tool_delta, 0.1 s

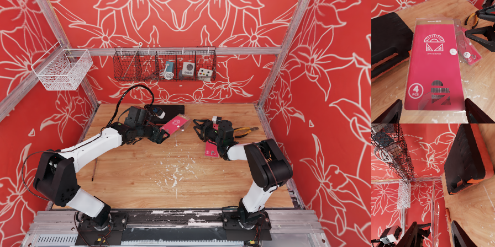R 49 671 595, -72 12 68, 7 99 -9, 45. L -120 667 543, 55 67 50, 75 -14 -64, 80. Camera 848, 0 74 67, 100 0 0

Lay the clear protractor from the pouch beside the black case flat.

R509497514498495499494 L500500500500500500459
